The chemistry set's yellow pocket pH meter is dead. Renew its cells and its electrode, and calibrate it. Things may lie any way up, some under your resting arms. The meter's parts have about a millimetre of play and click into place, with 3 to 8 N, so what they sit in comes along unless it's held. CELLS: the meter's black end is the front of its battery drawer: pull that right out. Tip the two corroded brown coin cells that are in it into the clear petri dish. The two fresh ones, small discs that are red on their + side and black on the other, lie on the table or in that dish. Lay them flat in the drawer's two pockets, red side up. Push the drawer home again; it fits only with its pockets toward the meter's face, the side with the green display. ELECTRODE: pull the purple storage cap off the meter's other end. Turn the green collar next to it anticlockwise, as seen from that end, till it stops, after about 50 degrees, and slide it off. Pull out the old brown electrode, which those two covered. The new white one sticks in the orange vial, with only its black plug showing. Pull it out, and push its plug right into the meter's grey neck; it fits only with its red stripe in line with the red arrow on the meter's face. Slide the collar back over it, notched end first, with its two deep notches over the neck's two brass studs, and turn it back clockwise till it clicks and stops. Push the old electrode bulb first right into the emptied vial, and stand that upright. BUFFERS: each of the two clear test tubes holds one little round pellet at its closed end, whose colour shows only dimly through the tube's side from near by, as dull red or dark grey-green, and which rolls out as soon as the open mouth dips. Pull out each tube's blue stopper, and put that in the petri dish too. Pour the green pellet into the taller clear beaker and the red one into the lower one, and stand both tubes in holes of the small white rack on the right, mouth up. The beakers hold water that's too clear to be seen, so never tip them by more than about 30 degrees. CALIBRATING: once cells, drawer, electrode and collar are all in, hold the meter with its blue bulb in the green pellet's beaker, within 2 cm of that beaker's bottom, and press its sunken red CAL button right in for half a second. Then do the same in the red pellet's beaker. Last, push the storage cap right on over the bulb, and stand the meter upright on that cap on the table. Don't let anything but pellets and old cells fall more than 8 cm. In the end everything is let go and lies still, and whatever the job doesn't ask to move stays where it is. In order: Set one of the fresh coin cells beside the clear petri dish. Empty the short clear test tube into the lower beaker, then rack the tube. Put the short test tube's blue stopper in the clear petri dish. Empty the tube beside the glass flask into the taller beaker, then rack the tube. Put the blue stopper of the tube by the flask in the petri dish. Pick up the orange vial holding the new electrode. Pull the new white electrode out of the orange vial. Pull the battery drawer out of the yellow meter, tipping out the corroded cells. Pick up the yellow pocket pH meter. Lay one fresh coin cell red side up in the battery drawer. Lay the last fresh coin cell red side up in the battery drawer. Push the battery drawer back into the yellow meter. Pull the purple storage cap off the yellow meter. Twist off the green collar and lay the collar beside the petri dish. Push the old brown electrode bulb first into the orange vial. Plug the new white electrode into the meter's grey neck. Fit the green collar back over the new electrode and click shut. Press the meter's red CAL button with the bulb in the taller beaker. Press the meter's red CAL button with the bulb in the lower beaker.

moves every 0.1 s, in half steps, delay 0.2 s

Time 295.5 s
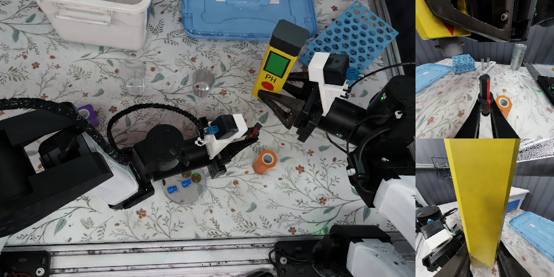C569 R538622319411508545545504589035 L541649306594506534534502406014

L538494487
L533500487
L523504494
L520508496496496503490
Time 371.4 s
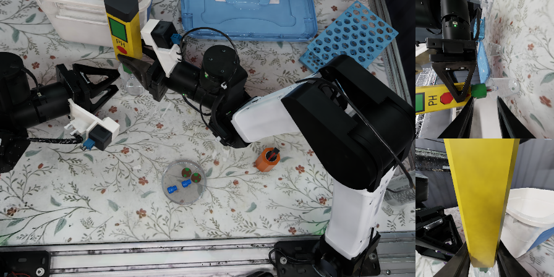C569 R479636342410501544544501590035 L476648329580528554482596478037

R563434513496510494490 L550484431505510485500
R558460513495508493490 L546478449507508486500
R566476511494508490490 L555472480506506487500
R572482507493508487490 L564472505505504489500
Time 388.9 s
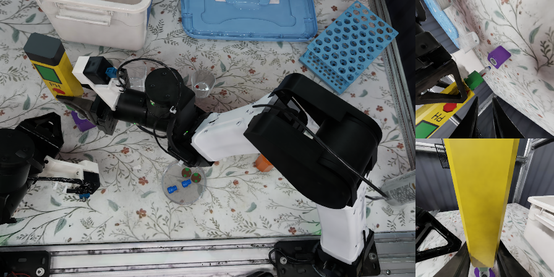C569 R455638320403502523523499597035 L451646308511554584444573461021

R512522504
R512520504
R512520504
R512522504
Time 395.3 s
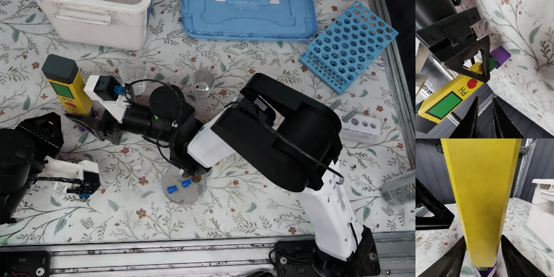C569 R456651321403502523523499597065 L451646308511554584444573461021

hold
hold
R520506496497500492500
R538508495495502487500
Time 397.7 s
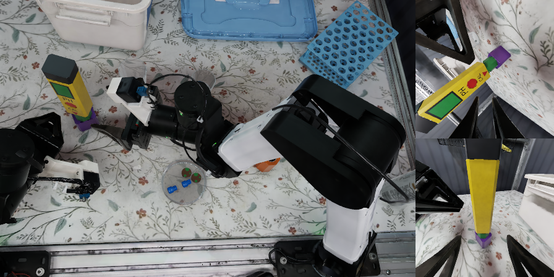C569 R469650318404516523523498597075 L451646308511554584444573461021

hold
hold
hold
hold
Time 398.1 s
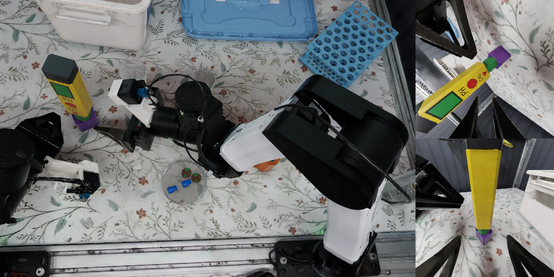C569 R470651317404518523523499597075 L451646308511554584444573461021

hold
hold
hold
hold
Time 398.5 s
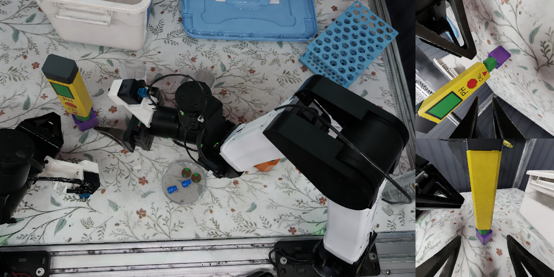C569 R470651317404518523523499597075 L451646308511554584444573461021

hold
hold
hold
hold
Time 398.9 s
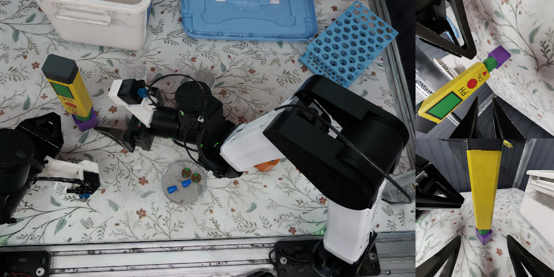C569 R470651317404518523523499597075 L451646308511554584444573461021

hold
hold
hold
hold
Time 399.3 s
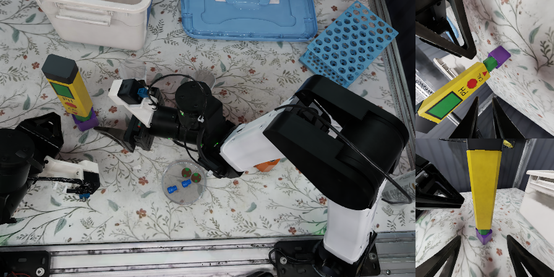C569 R470651317404518523523499597075 L451646308511554584444573461021

done
